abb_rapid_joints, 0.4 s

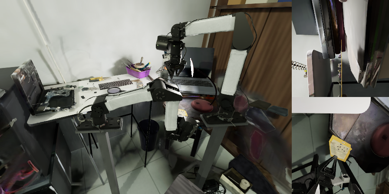R joints 55 93 83 -77 15 36, 206 -87 285, 24 -9 -97, 31 -94 17, 35. L joints -92 164 77 68 -79 75, 151 -140 34, 98 -21 -6, -4 9 -99, 0. Camera -515 125 589, 85 -6 -52, -7 -100 0
T_ROB_R: MoveAbsJ [55.2,93.1,83.2,-76.7,14.6,35.6], vmax, fine, tool0;
T_ROB_R: g_MoveTo 35.3;
T_ROB_L: MoveAbsJ [-91.9,164.4,76.9,67.9,-79.3,75.0], vmax, fine, tool0;
T_ROB_L: g_MoveTo 0.1;

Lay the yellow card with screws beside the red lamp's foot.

T_ROB_R: g_MoveTo 35.9;
T_ROB_L: MoveAbsJ [-91.6,168.2,83.1,78.3,-74.6,82.3], vmax, fine, tool0;
T_ROB_L: g_MoveTo 0.0;
